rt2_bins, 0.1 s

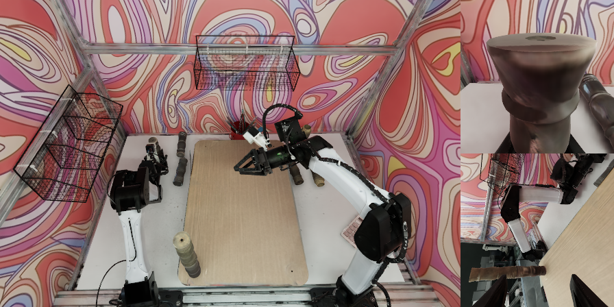R 313 17 294, -12 93 -36, 40 -28 -87, 65. L 594 376 45, 99 7 -8, 7 -100 0, 36. Camera -112 61 894, 63 -2 -78, -2 -100 1

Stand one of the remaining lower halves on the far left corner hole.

0 130 127 127 128 131 128 67 128 128 128 128 128 128 170
